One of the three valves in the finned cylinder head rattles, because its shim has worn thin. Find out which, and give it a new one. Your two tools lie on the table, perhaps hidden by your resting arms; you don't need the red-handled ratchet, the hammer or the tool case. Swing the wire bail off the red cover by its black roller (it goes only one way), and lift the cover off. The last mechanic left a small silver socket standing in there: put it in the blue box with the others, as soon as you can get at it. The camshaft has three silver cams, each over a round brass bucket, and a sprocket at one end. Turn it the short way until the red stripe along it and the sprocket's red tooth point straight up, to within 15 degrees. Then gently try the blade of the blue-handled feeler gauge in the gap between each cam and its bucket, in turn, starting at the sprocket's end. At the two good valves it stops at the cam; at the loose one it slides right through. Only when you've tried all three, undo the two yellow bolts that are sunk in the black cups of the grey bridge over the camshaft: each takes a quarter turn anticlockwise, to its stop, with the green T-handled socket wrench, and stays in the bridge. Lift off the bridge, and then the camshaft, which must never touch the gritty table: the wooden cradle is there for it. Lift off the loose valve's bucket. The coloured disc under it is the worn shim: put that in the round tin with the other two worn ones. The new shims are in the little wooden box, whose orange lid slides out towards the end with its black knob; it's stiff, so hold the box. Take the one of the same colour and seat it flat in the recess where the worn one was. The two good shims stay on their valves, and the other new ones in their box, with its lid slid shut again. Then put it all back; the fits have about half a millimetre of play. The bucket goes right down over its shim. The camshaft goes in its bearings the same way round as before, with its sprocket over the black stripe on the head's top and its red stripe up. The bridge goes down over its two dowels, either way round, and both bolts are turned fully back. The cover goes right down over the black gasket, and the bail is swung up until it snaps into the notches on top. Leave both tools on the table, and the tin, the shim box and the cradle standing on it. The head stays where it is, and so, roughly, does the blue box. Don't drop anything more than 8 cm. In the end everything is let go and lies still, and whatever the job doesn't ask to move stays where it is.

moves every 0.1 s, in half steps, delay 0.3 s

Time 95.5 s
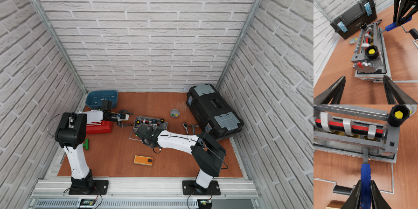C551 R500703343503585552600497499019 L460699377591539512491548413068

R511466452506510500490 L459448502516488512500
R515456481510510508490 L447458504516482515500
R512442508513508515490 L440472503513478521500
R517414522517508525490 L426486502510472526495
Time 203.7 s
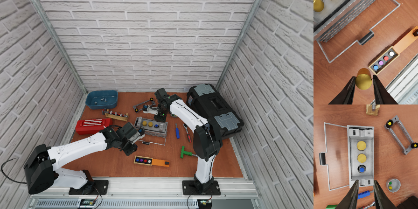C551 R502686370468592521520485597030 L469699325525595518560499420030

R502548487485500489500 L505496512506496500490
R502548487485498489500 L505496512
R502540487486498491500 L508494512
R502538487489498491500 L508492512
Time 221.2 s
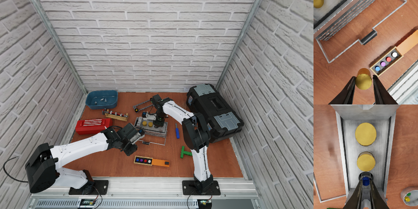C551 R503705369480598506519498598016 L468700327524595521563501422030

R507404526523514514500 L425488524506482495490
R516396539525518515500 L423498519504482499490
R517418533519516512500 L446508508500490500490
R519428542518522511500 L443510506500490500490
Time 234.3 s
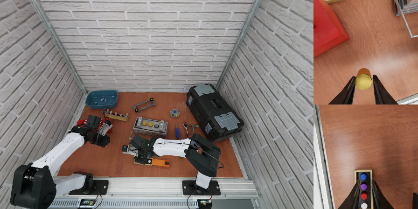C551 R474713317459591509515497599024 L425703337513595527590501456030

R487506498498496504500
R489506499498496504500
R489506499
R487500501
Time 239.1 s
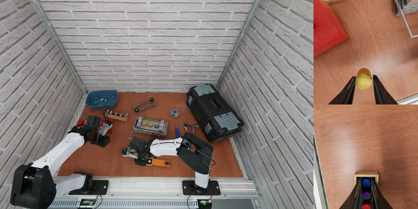C551 R473719315463593505513499599021 L425703337513595527590501456030

R501500501500500500494
R500500500500500500495
R500500500500500500495
R500500500500500500507
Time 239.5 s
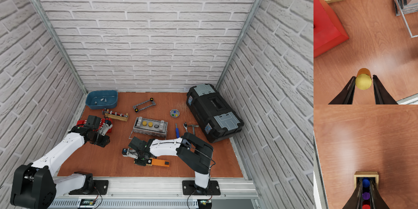C551 R473720315463593505513499599016 L425703337513595527590501456030

R500500500
R501500501
R500498500
R497486503501500504500
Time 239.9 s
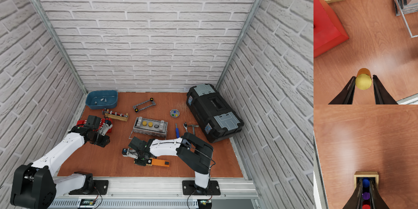C551 R473720315463593505513499599016 L425703337513595527590501456030

R494474503504498507500
R489448512508500515500
R485422522510502520500
R486390547516502526500
R489372572518504526500
R501370591520504522500
R514378593520502517500
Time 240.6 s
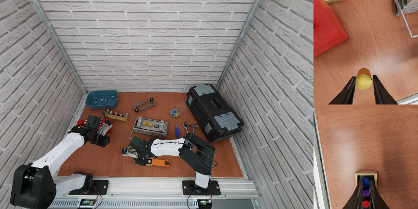C551 R472713316459591508513497599016 L425703337513595527590501456030

R524406575515500508500
R528426561511498503500
R534450558509498498500
R540460566506500495500
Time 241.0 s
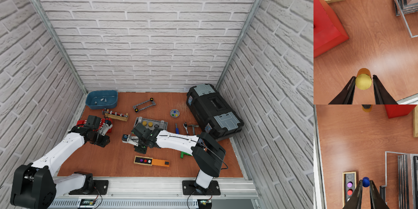C551 R472698330451585518517490598016 L425703337513595527590501456030

R539470562505500493500
R543480563500500492500
R546494560498498489500
R553500565495498486500
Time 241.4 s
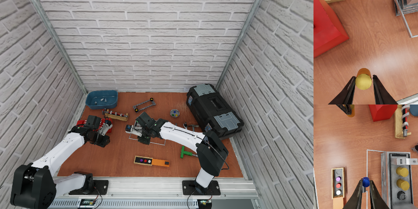C551 R478689343453585523520485597016 L425703337513595527590501456030

R540500545496498490500
R542498540496496490500
R549500542496496490500
R555498555493498490500
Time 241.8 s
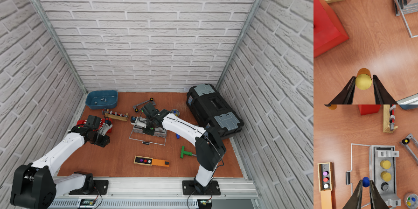C551 R486688355459588524521484596016 L425703337513595527590501456030

R544500543496500493500
R548506538492498491500
R552510534491496490500
R545508532490496492500
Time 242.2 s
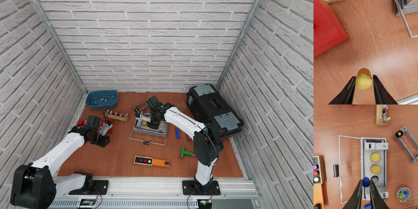C551 R493688363464590523522484596016 L425703337513595527590501456030

R544522525489498491500
R532534512485498492500
R517530504488496495500
R510534499489496497500
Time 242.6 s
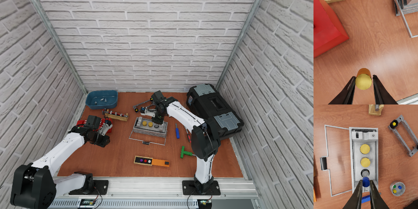C551 R500689368468593520521486597016 L425703337513595527590501456030

R507530496490498498500
R506530497490500498500
R506532497490500498500
R506526497490500498500
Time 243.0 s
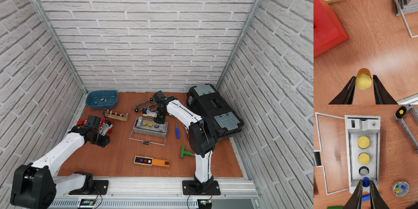C551 R502695369472595514519491598016 L425703337513595527590501456030

R506522497492500500500
R504518499492500500500
R504518499494500500500
R504518499493500498500
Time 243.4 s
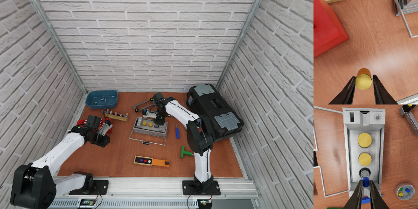C551 R502699369474596511519494598016 L425703337513595527590501456030

R504516499494500500500
R504512499
R504506499
R504504499
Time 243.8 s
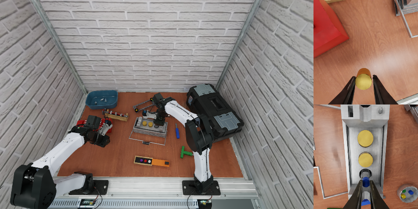C551 R502701369475596509519496598016 L425703337513595527590501456030

R504504499
R504504499
R503504497
R501504499
R500504497
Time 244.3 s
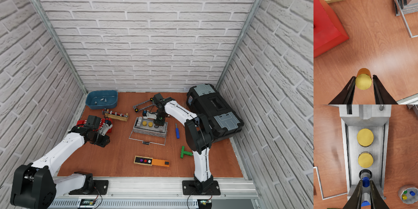C551 R503702369475596508519497598016 L425703337513595527590501456030

R500504497
hold
hold
hold
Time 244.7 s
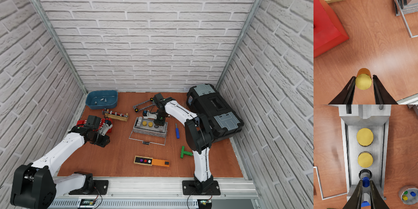C551 R503702369474596508519497598016 L425703337513595527590501456030

R501506499
R501512499496500498500
R503518497
R503522494494500497500
R500514497
R497510497
R494508497
R494506497
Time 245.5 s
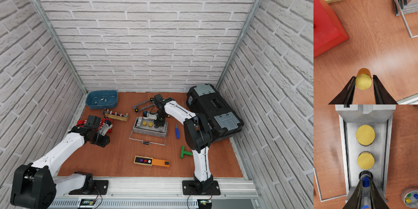C551 R503705369475597505519499598016 L425703337513595527590501456030

R496506498
R499506499
R499506499
R497506497
R496506498
R499506499
R499506499
R497506500
R499506499
R499504499
R499504499
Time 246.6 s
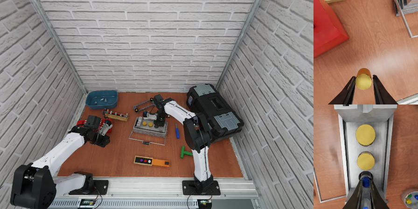C551 R503705369475597505519500598016 L425703337513595527590501456030

R499504499
R500504497
hold
R501504499
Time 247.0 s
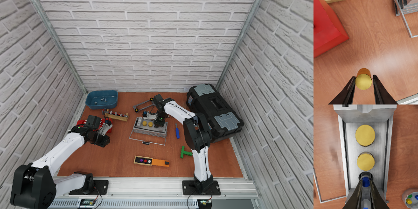C551 R502705369475597505519500598016 L425703337513595527590501456030

R501504499
R501504499
R501504499
R501504499499500499514
R501504499499500499511
R501500499499500499506
R504498502
R503486503
R504484502
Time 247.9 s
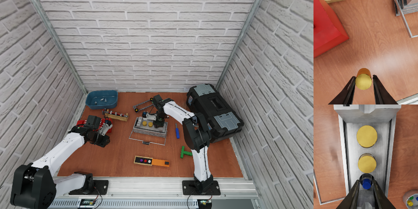C551 R502707368476597504519501598027 L425703337513595527590501456030

R504474504504500502500
R503464506507500505500
R501440507512500508500
R500416508518500511500
R498418507518500511500
R498432507514500509500
R498458507511500506500
R498474507507500505500
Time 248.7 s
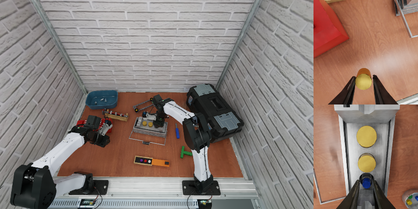C551 R502704369475597506519498598027 L425703337513595527590501456030

R498474510507500505500
R500474508507500505500
R497474508507500505500
R495476507507500505500
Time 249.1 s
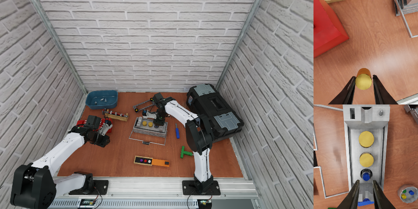C551 R502700368474596509519496598027 L425703337513595527590501456030

R495480507506500503500
R497488506
R498496504
hold
hold
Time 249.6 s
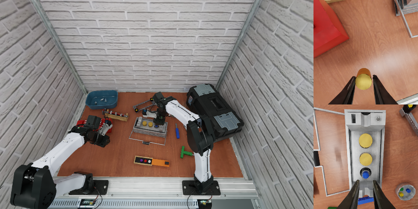C551 R502697369473596511519494598027 L425703337513595527590501456030

hold
R497482500504500504500 L514492509501508499490
R494462503510500508500 L527482521504516499490
R497450494512498511500 L545468541506522497490
R502448485512498511500 L558458553510526496490
R505462479508498509500 L556462547509524495490
R508480461505498512500 L560464543509524495490
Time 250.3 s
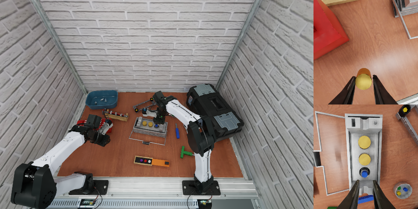C551 R502694369471595513519492598027 L426701339513595528588501453030

R508492447502498514500 L566464543509526495490
R511492434502496517500 L574462546509530495490
R501488459503496516500 L555472531506522495490
R500488455506496519500 L557474527506522495490
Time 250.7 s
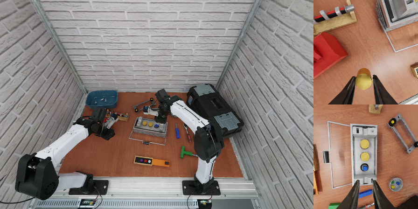C551 R504686364466592519519487597027 L435695349518593531582504442030

R503496444507496520500 L561474526506524495490
R511502420507496523500 L579468534507528493490
R503494441506496522500 L562474527506524492490
R497496446509496525500 L564476523506524492490
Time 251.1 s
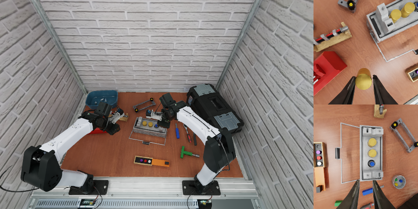C551 R506682357460589522519485597027 L442690354522592533576505435030

R497508440509494525500 L568476522507526493490
R507522421506494524500 L585470529507528493490
R500512441506494522500 L573476521507524493490
R496514447507492523505 L570478518507524493490
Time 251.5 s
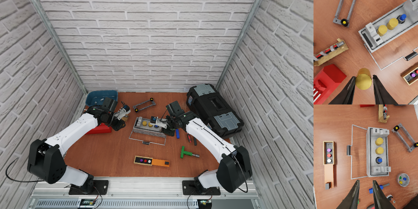C551 R510680346452584526519481596027 L451686359527590533569506427030

R496528445509492525505 L573482515506524495490
R504544427506490524500 L589476522507528493490
R499528445506492522500 L576482515505524493490
R493530453506492522500 L573492509503524494490
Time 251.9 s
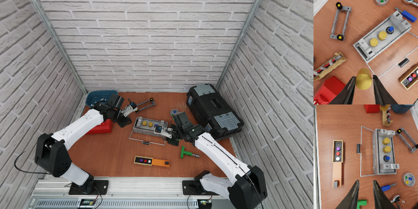C551 R513682334444578529519478596030 L461683363532589533560508420030

R491544454504490523500 L579500507502526496490
R499564439503490521500 L593504511502528496490
R495546456502492517500 L578504505500524494490
R490536468501492516500 L576508501500524494490
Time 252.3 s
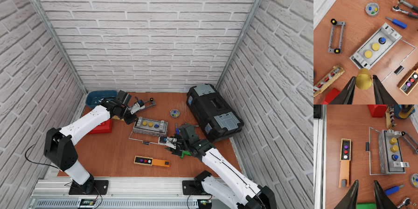C551 R516689323436570530518476595031 L473680367537587532550510414030

R489538475496492514500 L581510500500524494490
R495558467492492510500 L596514502502528496490
R496546474494494508500 L578514497500524494490
R494534481493496507500 L571526492497522497490
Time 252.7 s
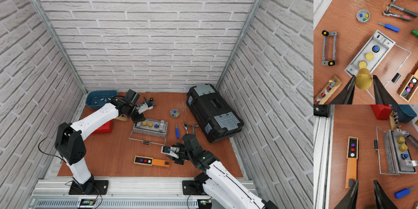C551 R517694317431566530517474595031 L483681369541587528541510410030

R492528485491496505500 L564532493496520498490
R495532486490496504500 L568534498497520497490
R497534484490498501500 L556532493496518498490
R496530487489498499500 L542532489494514500490
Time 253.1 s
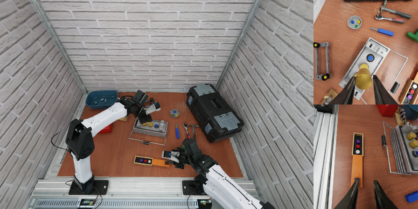C551 R518701313429565527516477596031 L494685369544587524531510406030

R496528490489498499500 L529528493496510498490
R496528490487498498500 L520530495494506500490
R498526489489498499500 L519530494494506500490
R496522490492498500500 L519528494494506500490
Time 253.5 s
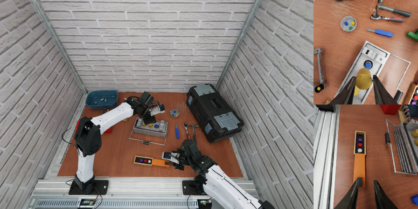C551 R518703312429566525515480597031 L500690369543588520526509404030

R496520490492498500500 L519524494496506498490
R498524489489498499500 L519520494496506498490
R499526487489498499500 L519520494496506498490
R499526487489498499500 L519524494496506498490
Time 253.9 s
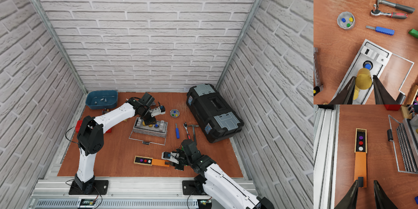C551 R518705312430568523515483597031 L500694369541589517526507404030

R498522489492498500500 L517522492496506498490
R498520489492498500500 L517514492497506497490
R498518491493500501500 L517510492497506497490
R498516491493500501500 L517508492497506497490
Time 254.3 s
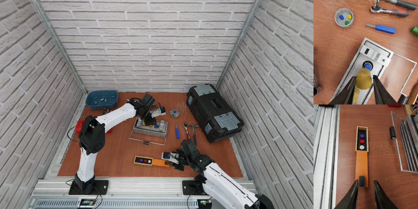C551 R518707311431570521514485598031 L500697369540590516525506403030

R498516491493498501500 L517508492497504497490
R498516491493498501500 L517508492497504497490
R498514491 L516506494499504496490
R497506494 L511502498
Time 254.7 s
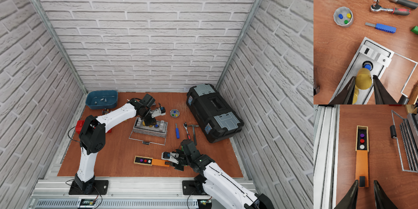C551 R518707311432570520514486598031 L500697369540590516525506403030

L507498502
L503498503
hold
hold
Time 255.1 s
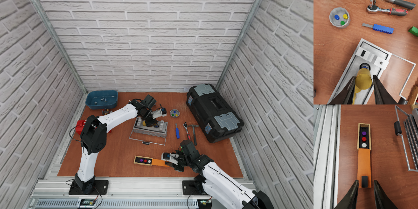C551 R518709310431570518514489598031 L502698368542590514523504403030

hold
hold
L499508499497500503490
L500516500
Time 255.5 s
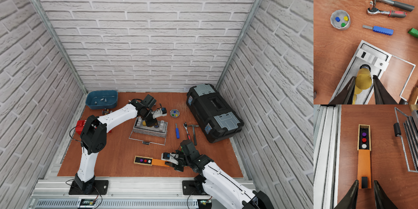C551 R518709310431570518514489598031 L502698369542589514523505403030

L500518500
L500516500496500501490
L500512500496500501490
L499514499
L499516499496500504490
L499518499
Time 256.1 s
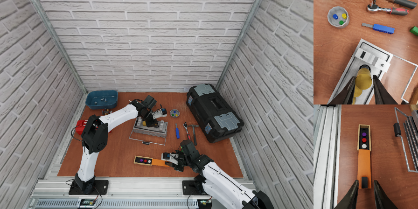C551 R518709310431570518514489598031 L502700368542590513523503403030

L500518500
L500514500
L501510501
L503512500497500503490
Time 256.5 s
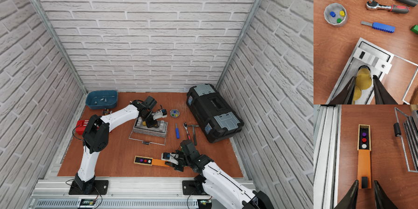C551 R518709310431570518514489598031 L502702368541591511523502403030

L496514498495500507490
L489512494495498510490
L488506492495498512490
L488502492495498515490
